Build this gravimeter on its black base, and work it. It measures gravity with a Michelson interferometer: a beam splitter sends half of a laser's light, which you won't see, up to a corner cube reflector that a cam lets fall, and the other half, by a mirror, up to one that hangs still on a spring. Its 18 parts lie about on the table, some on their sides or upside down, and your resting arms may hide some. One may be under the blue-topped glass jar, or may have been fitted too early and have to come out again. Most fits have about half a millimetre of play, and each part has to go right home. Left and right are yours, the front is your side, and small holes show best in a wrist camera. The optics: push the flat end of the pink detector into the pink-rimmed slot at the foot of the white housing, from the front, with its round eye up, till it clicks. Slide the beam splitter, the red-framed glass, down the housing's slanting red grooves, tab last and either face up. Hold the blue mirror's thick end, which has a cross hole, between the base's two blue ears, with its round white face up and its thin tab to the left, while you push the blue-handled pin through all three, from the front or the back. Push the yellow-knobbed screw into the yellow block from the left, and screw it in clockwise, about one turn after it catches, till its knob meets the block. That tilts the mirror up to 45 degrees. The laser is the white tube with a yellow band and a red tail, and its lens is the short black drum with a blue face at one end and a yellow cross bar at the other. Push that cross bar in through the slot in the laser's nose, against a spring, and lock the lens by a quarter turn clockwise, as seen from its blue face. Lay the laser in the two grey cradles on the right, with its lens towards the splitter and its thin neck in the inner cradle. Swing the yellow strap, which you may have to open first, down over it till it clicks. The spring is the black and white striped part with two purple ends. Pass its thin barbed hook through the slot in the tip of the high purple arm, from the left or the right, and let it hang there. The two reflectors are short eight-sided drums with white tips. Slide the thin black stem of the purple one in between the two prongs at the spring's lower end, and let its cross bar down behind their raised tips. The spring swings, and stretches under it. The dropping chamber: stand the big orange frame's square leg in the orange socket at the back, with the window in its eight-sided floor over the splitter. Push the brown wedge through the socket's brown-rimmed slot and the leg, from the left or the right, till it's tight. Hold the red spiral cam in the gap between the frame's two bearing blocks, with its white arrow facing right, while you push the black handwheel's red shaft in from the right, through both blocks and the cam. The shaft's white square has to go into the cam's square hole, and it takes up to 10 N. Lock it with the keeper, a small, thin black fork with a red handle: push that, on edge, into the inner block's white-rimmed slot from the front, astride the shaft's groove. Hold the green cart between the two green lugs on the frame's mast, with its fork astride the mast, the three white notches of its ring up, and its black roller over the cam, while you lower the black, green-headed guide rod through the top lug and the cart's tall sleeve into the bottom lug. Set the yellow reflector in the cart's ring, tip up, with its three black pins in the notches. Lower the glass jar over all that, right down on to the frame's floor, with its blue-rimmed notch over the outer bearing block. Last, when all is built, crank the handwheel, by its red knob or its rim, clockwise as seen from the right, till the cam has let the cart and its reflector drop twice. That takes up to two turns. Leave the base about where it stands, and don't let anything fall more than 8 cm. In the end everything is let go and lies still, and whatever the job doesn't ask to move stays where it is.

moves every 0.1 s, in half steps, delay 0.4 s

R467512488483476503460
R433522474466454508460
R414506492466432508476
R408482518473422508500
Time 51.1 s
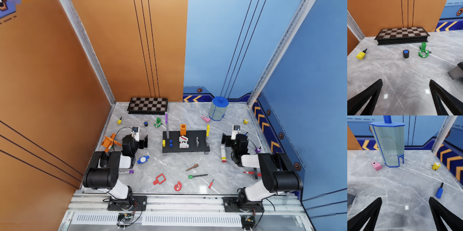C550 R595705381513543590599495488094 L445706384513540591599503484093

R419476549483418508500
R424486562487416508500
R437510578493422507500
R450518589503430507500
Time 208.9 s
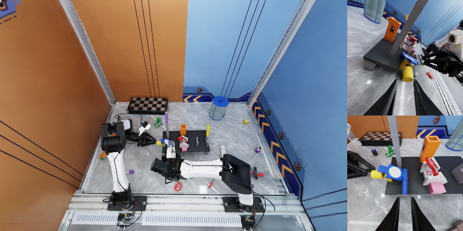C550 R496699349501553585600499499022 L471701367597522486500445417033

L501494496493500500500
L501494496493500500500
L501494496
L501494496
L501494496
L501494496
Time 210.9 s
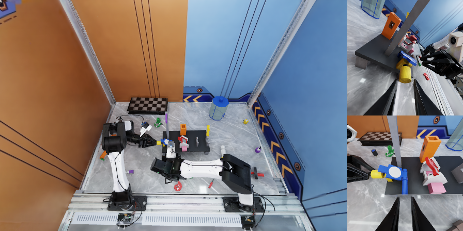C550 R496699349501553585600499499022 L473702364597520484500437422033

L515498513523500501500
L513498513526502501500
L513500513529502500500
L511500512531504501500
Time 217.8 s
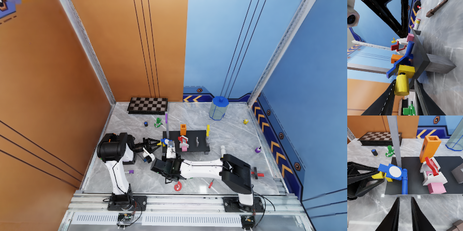C550 R496699349501553585600499499022 L479704366597505524500598480036

L494486506507494500500
L496486507509494501500
L496486507509494501500
L494486508509494501500
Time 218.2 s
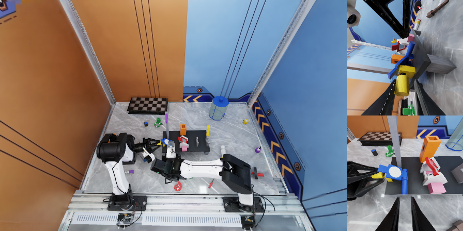C550 R496699349501553585600499499022 L479704366597505524500598478036

L494490508507494500500
L496494507
L497498505
hold
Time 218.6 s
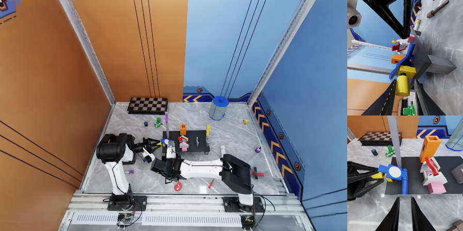C550 R496699349501553585600499499022 L479703366597505524500598479036

hold
hold
hold
hold
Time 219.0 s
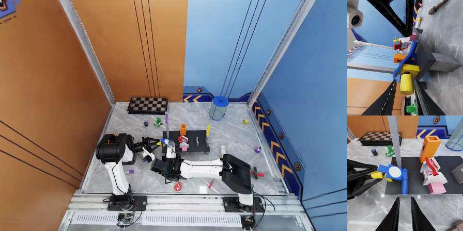C550 R496699349501553585600499499022 L478701366596504527500598482036

hold
hold
hold
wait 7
L501500498486502500500
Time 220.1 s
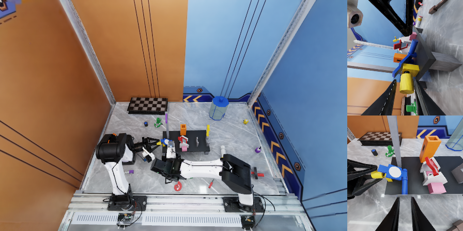C550 R496699349501553585600499499022 L478702367596505527500598482036

L500500500473502501500
L500496500464502500500
L502488501462502499500
L501492498458502498500
L501498496454502500500
L504496493454502500500
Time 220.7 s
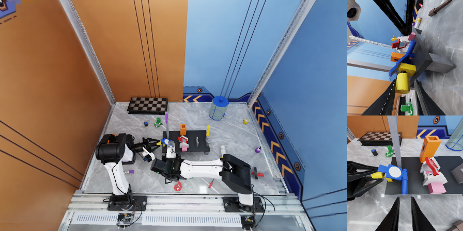C550 R496699349501553585600499499022 L478703367596507526500596473036

L506494492454502500500
L505496489452502499500
L507496490452502499500
L507492490454504500500
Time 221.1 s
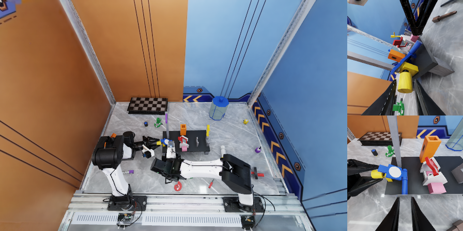C550 R496699349501553585600499499022 L478703367596512524501588453036

L507490490457504500500
L505488489457504500500
L506490484455504499500
L507490486454504500500
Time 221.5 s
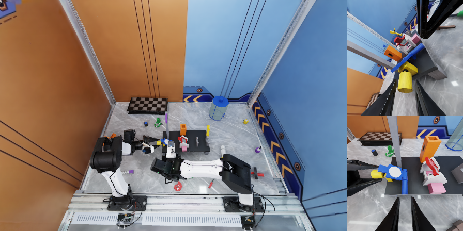C550 R496699349501553585600499499022 L478703367596517521501574433036

L507490486454504500500
L507494486452504499500
L507500483451502498500
L508504481448502499500
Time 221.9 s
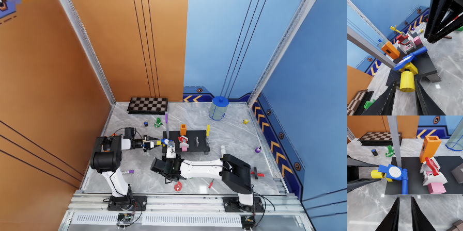C550 R496699349501553585600499499022 L477703367596522516501557418036

L508502481448504499500
L507498486448504499500
L507496486449504497500
L508496481449502497500
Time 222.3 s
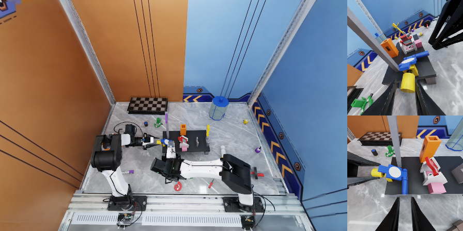C550 R496699349501553585600499499022 L477702367596525512501539408036

L508494481449502497500
L507492483449502497500
L507492486448504499500
L507492483446504497500
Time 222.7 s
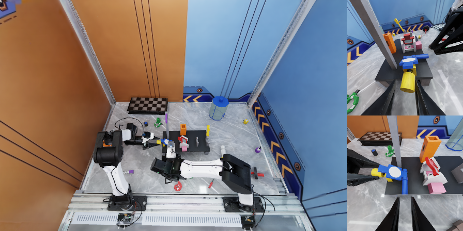C550 R496699349501553585600499499022 L477703368596527505501516401036

L508492481446504497500
L508490481449502497500
L508488481449502497500
L508488481446502497500
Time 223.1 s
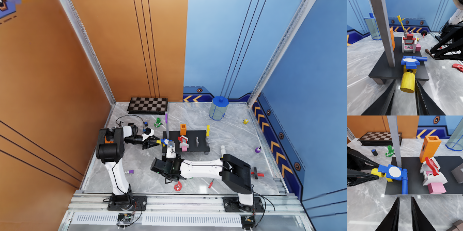C550 R496699349501553585600499499022 L477703367596527499501493400036

L508488484446502497500
L507488483445502496500
L507486483445502496500
L507484486458502498500
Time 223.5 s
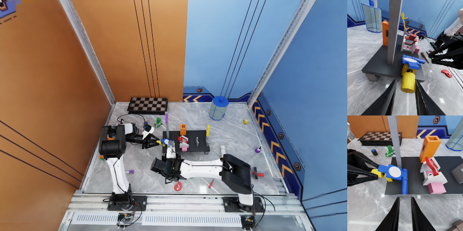C550 R496699349501553585600499499022 L477703367596526493501471404036

L507484486472502498500
L508482488484502499500
L507486490489502498500
L508486491491502499500
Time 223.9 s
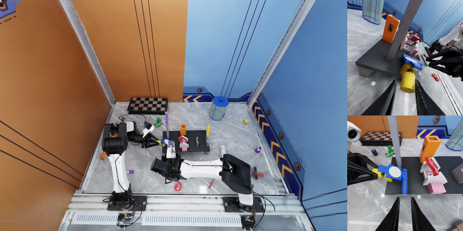C550 R496699349501553585600499499022 L477704366597523487501449414036

L507488493491502499500
L506490494494502498500
L506492494
L505496496
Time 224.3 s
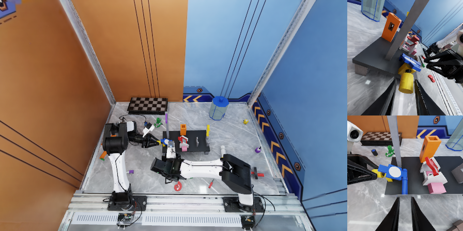C550 R496699349501553585600499499022 L477703366597522486501443418036

L502498497
hold
hold
hold
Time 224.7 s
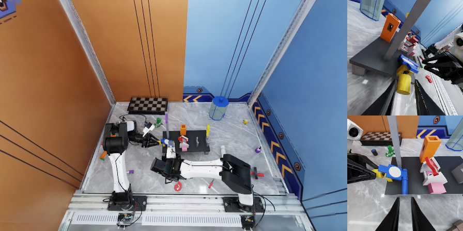C550 R496699349501553585600499499022 L478702365597521485500441419036

hold
L496502502500498500494
L491502503500498500494
L493500503500498500488
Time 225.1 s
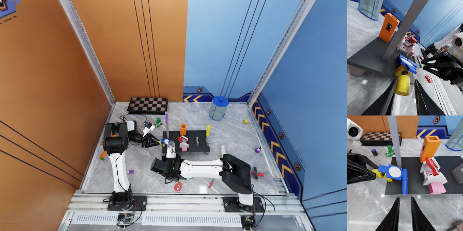C550 R496699349501553585600499499022 L478701365597521484500441419036

L500500500500500500488
L503498499506500499488
L503496499511500498488
L502496501526500498494
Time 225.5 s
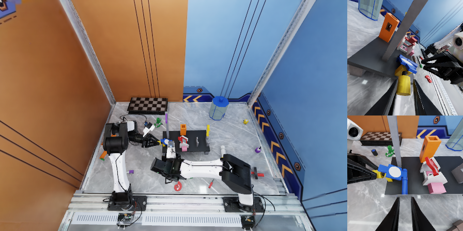C550 R496699349501553585600499499022 L478701365597521484500441419029

L502496501537500499494
L502496501549500499494
L502494501559502501504
L502494501565504503500
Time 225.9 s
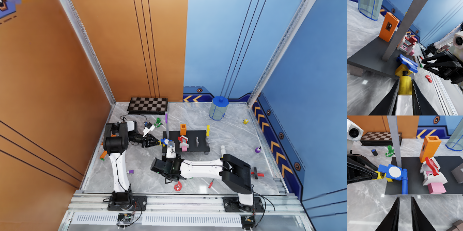C550 R496699349501553585600499499022 L478702365597521484499442419024

L502494501570504504500
L502494501572504505500
L502494501574504504500
L502494501572506505500
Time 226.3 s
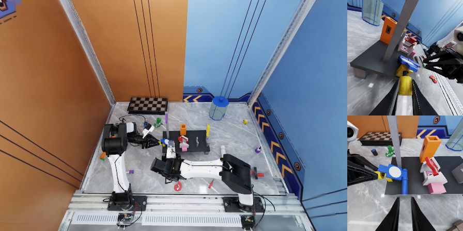C550 R496699349501553585600499499022 L478702365597521489501451413024

L502494501570504504500
L503494499567504504500
L503494499563502504500
L503494499558502503500
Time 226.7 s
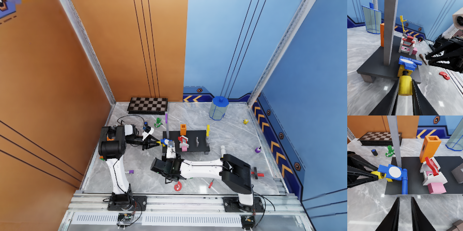C550 R496699349501553585600499499022 L478702365597523495501475403024

L503492499555502504500
L503492499554502503500
L503492499554500503500
L504492498555500501500
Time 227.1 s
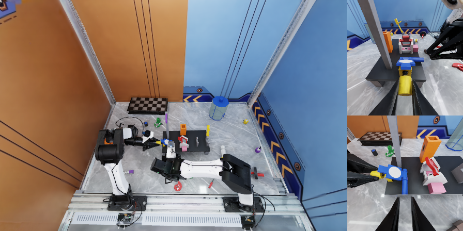C550 R496699349501553585600499499022 L478702365597524502500505400024

L504492498555500501500
L504492498552500501500
L504492498550500500500
L504492498549500499500
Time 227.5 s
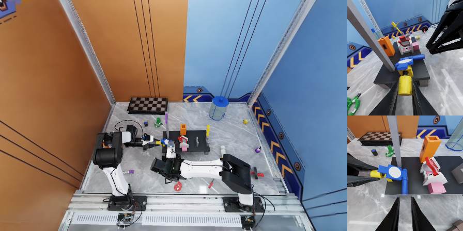C550 R496699349501553585600499499022 L478703365597524508500530405024

L504492498549500499500
L504492498549500499500
L504492498550500500500
L504492498550500500500
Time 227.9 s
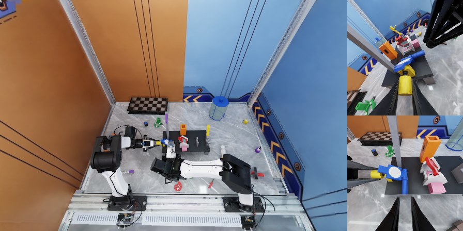C550 R496699349501553585600499499022 L478703366597522514500553415024

L505492496550500500500
L505492496550500500500
L505492496549500499500
L505492496549502499500
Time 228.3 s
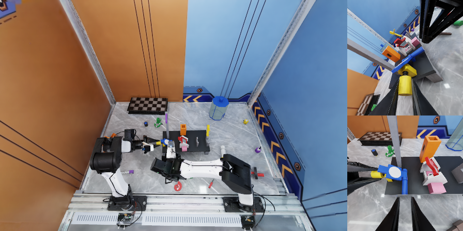C550 R496699349501553585600499499022 L478703366597518518500572430024

L505494496549502499500
L505494496552502499500
L503494495552500499500
L503494495549498499514
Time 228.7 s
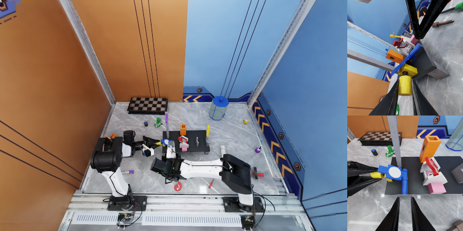C550 R496699349501553585600499499022 L478703366597514522500586449024

L503492495548498501512
L498490499529496500508
L492482504514492500500
L489482505503492499500
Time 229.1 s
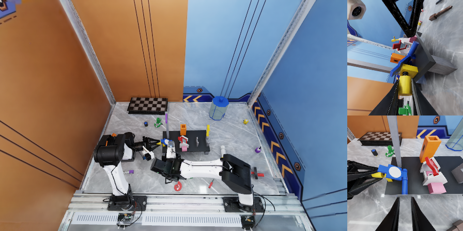C550 R496699349501553585600499499022 L478703366597507523500596471026

L489484505503492499500
L494482506503494499500
L494482506503494499500
L494482506503494499500
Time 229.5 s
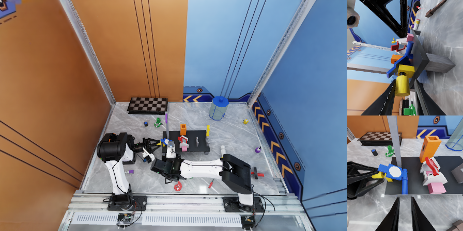C550 R496699349501553585600499499022 L478704366597505524500598481037

L494482506504494501500
L494482506504494501500
L494482506504494501500
L494486506504494501500
L495492504
L496496502
L499496502
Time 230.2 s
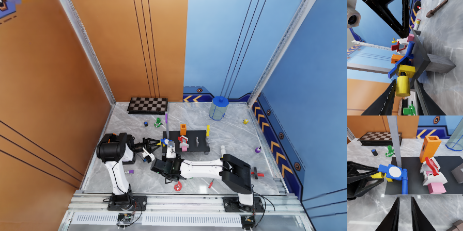C550 R496699349501553585600499499022 L478703366597505524500598480037

hold
hold
hold
hold
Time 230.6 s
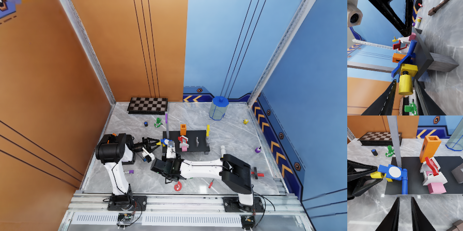C550 R496699349501553585600499499022 L478702366596505526500598480037

hold
hold
L500502500487502498500
L500502500474502499500
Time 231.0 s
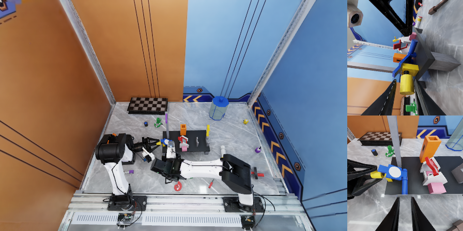C550 R496699349501553585600499499022 L478702367596505527500598481037

L500502500460502499500
L500502500455502499500
L500510500450502500500
L499516497445502499500
L502514497445502499500
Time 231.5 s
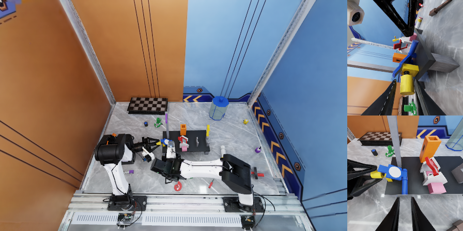C550 R496699349501553585600499499022 L478701366596506526500597476037

L504514493445502499500
L506514492445502499500
L506512492445502499500
L506508492448504499500
